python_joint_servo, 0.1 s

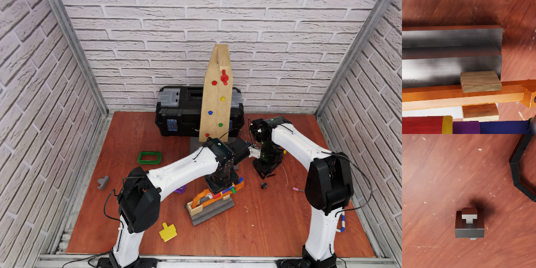R joints 20 115 96 -82 4 -19, 324 -203 96, -16 -13 -98, 63 -78 0, 41. L joints -52 113 102 -71 1 -80, 247 -20 128, 6 -12 -99, 46 -88 13, 0. Camera -116 65 887, 63 -1 -78, 1 -100 1
right.servo_j([0.351, 2.002, 1.683, -1.440, 0.077, -0.330])
right.gripper.move(0.041)
left.servo_j([-0.909, 1.978, 1.773, -1.236, 0.019, -1.399])
left.gripper.move(0.000)

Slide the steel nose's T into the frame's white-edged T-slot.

right.servo_j([0.344, 2.002, 1.582, -1.332, 0.077, -0.337])
right.gripper.move(0.042)
